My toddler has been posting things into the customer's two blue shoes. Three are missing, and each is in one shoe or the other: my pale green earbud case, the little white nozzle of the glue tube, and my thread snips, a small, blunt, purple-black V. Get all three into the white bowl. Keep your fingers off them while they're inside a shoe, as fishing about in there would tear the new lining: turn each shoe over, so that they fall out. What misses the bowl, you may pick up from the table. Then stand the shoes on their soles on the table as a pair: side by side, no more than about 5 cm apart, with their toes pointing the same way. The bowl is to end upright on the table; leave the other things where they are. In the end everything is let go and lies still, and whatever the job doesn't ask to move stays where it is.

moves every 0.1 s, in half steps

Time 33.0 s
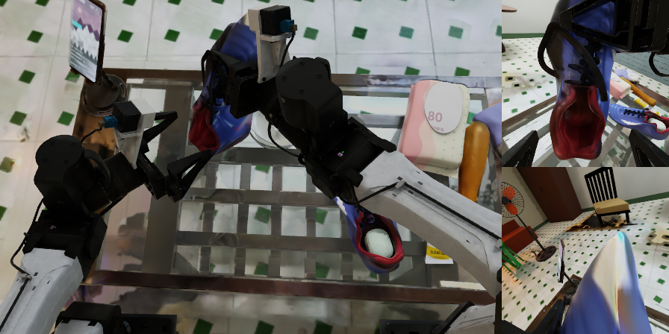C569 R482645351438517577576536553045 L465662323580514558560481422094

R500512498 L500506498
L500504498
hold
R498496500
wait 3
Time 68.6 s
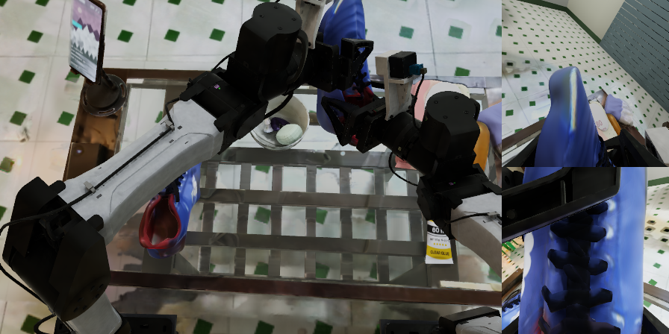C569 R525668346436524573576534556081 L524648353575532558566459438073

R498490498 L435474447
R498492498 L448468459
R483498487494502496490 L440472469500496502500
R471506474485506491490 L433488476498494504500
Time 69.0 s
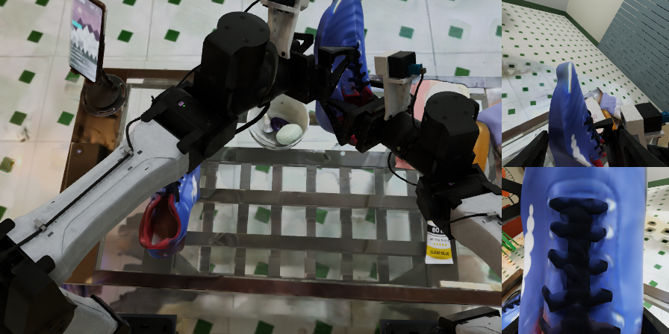C569 R524668346435524572575534556081 L516640346575529559566458437073

R462512466477510487490 L422504472494494506500
R466518464471516484490 L413500485496490506500
R476528467465522482490 L412494495498486504500
R482538467463526480490 L414498503498484504500
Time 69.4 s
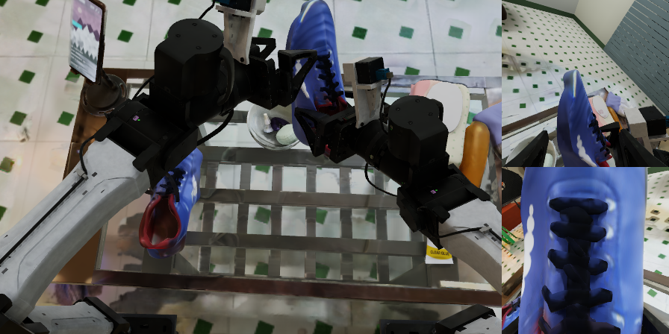C569 R514667340438534570578535552081 L502637343571530564570458442073

R486542465463526478490 L415508513496482506500
R490542464463526476490 L413512521496480506500
R492538464465526476490 L411514527496480506500
R503534476471524480490 L435516520496486506500
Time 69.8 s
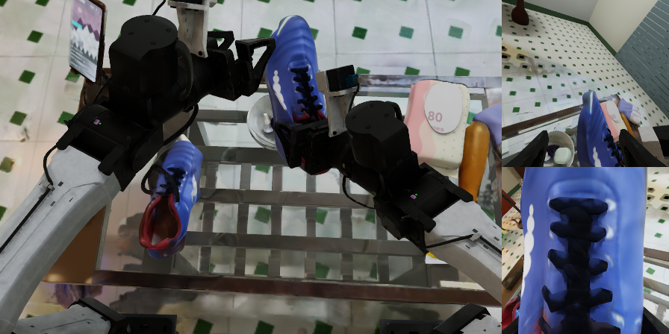C569 R507669334444548568583536543081 L488636347563530572576458451073

R503542474471524480490 L435512518496486504500
R500550472467524476490 L431510518498484504500
R490552464465524474490 L415510523498480504500
R498542472471520478490 L435508518498484504500
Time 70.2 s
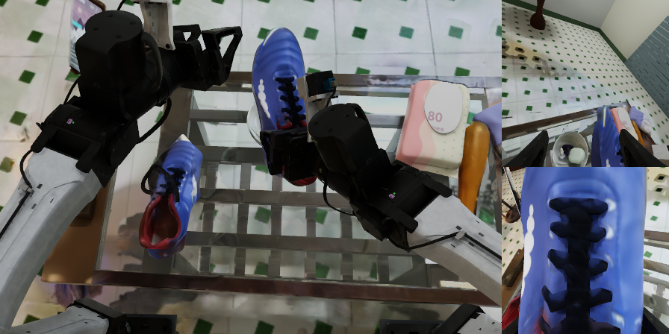C569 R502671330451559564587536533081 L477635350555530578581457459073

R502542472473522475490 L437508517498484504500
R506544470471524474490 L431510520496484504500
R498546466468524472490 L413508527496480504500
R502542466473518473490 L433506520498484504500
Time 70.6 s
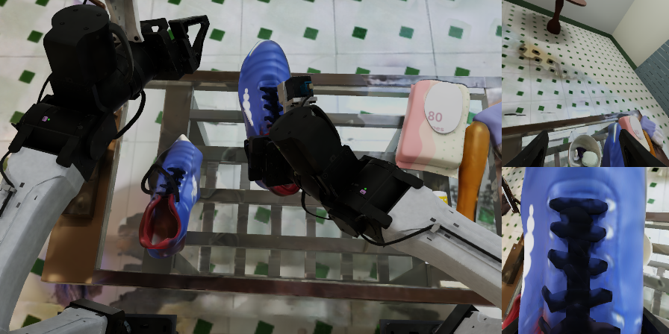C569 R497673326458568560591535525081 L466635354546531583585457469073

R508544468472520471490 L437502517498486504500
R512544465472522469490 L433496520500484504500
R504544460470522468490 L415494525500480504500
R512542463474518469490 L433490522502484504500
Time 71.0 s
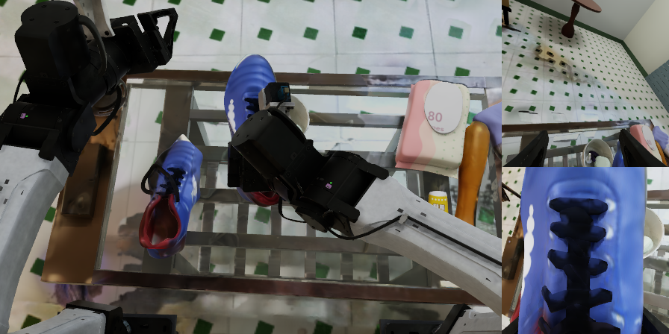C569 R491675321464577553593533516081 L455636357537532587588457478073

R510546457470522466490 L467488512502492504500
R503548450464526460490 L492492506
R491552438458528456490 L498496504
R490554428453528452490 L498496504
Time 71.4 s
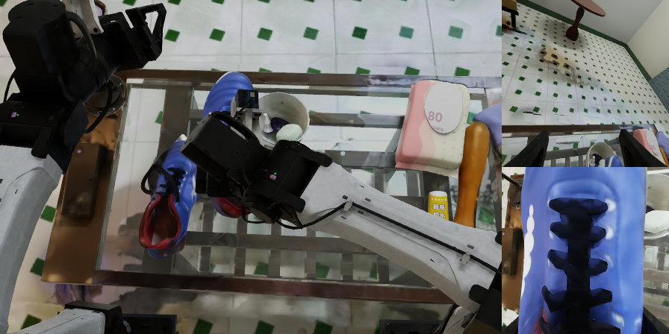C569 R481677316473586543596528505081 L452635357536532588588457480073

R506562426451528451490 L498496504
R518564425451528449490 L498496504
R532578430457524450490 L498498504
R543586436463518452490 L498502504
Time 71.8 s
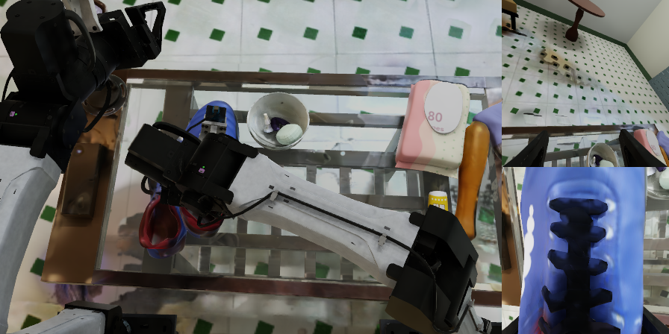C569 R472684309484595527598519491081 L452634357536532588588458479073

R555600447472514457490 L498506504
R558604461480510463490 L498504504
R559586473486506467490 L498504504
R557586477490504468490 L498504502
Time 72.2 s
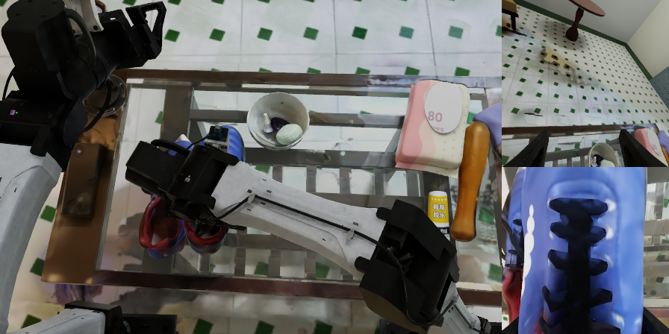C569 R472695305490598520598513486081 L452634358536532588589459479073

R551582481492502472490
R553582483494502472490
R555574483494502470490
R553568483494502470490
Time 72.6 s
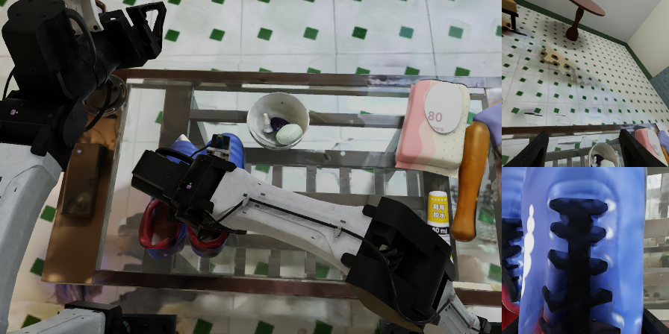C569 R472702305490598520598513485081 L452634358536532588589459479073

R555562483494500472490
R557558481494500470490
R561556481494500470490
R559552481494500470490
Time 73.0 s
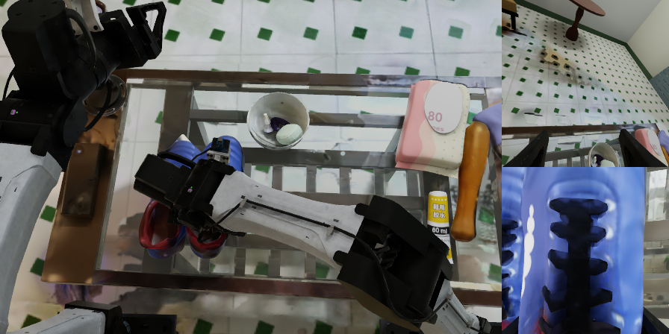C569 R471706305489597520598514485081 L452634358536532588589459479073

R561554479492500468490
R563554479492500468490
R563552479492500468490
R563552479492500468490
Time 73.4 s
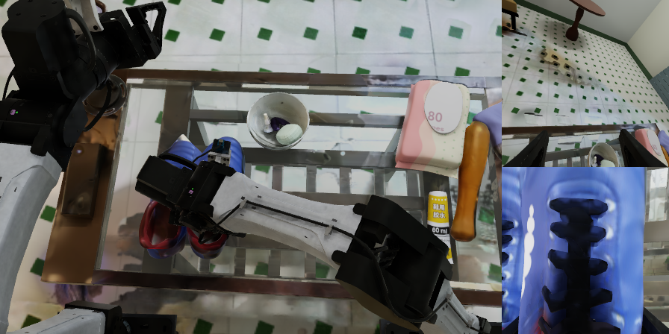C569 R471707305489597520598514485081 L452634358536532588589459479073

R561550479492500468490
R561548479492500468490
R561548479492500468490
R557542479492500470490
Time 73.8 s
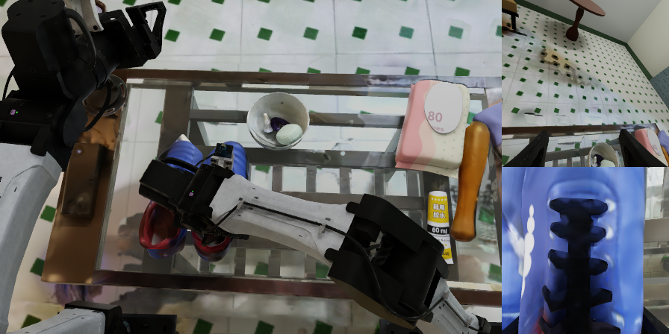C569 R473711304493598519598510485081 L452634358536532588589459479073

R547520485497500476490
R539506488497500482490
R539506488497502482490
R540504490495502482490
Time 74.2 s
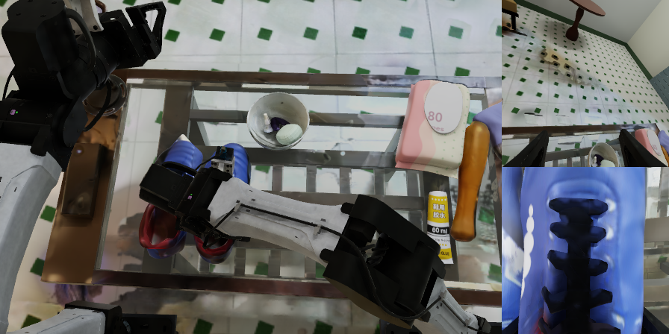C569 R474712304495598520599508485081 L452634358536532588589459479073

R538504490495502482490
R536504490495500484490
R533504488495500486490
R528504491495500488490
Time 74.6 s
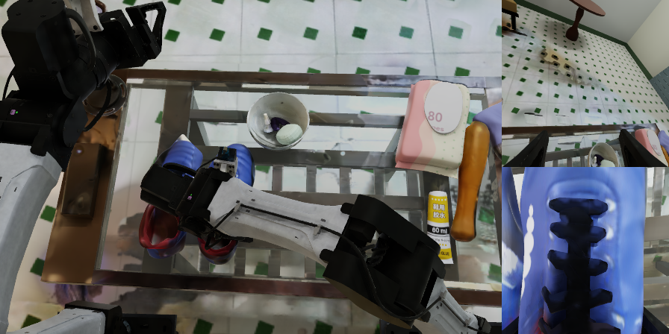C569 R476712304498598519599505485081 L452634358536532588589459479073

R524504491495500490490
R518504491496500492490
R512504491496500496490
R500502496
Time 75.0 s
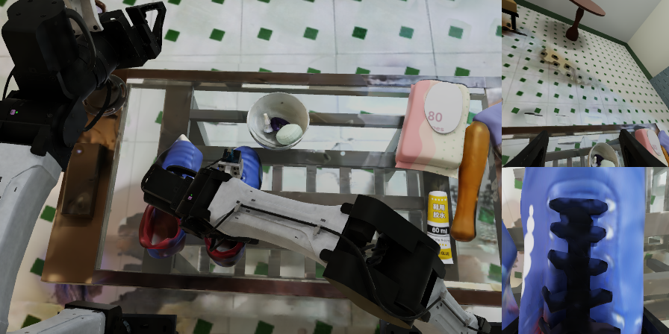C569 R479713303503598518599500485081 L452634358536532588589459479073

R494500498
R494500498
R494500498
R492500498
R492500498
R494500498
R494500498
R494500498
R494498498
R494498498500498502514
R494498498500498502513
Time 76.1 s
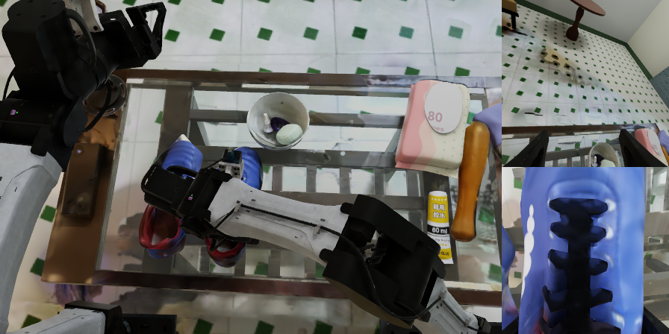C569 R480713302504598517599499485088 L452634358535532588589459479073

R494498498500498502513
R484492509502500506500
R483492511504500508500
R483492511504500508500
R480446509506500508500
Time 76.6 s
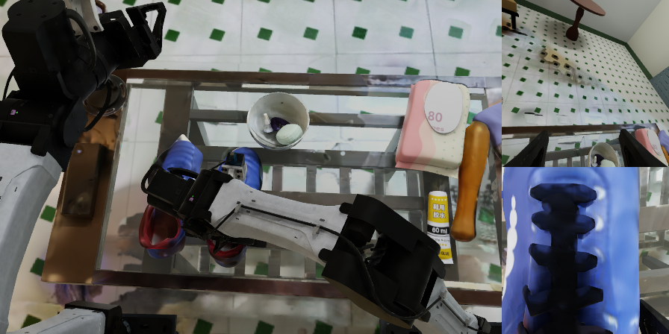C569 R481714301505599515599497485094 L452634358535532588589459479073

R483402511508500506500
R485362511512500505500
R494342508518500503500
R508336502524500499500
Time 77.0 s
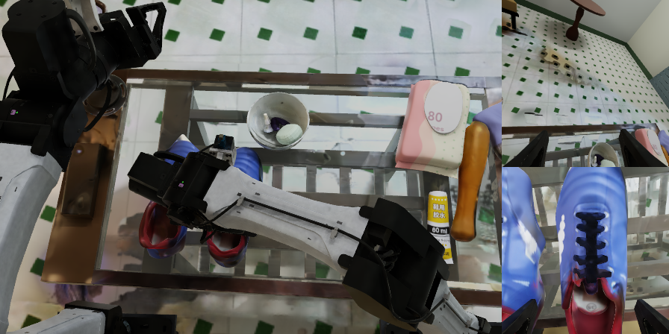C569 R477696303501598520599501486094 L452634358535532588589459479073

R514338499530502494500
R518388499524504493500
R522436501516506493500
R524476505510506491500
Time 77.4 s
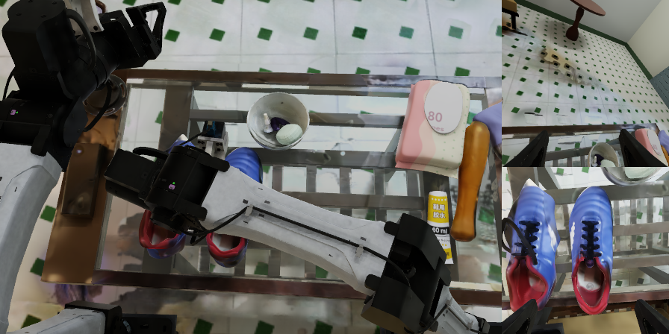C569 R477681302503596528599500487094 L452635358535532588589459479073

R516484507508506496500
R507484510508504502500
R501484510508504504500
R498486508506504504500
